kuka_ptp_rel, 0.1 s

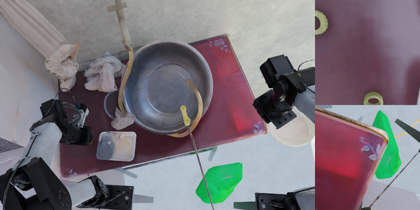R joints 17 88 70 -70 -1 73, 258 -228 130, 3 3 -100, -83 -56 -4, 0. L joints 27 78 39 -43 3 29, 205 406 38, 14 1 -99, -4 -100 -2, 41. Camera -5 -1 855, 39 15 -91, 6 -99 -14

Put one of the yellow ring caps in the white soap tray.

L: PTP_REL {A1 -0.18, A2 0.59, A3 -0.28, A4 0.81, A5 -0.10, A6 -0.15}
L: GRIP(41.3)
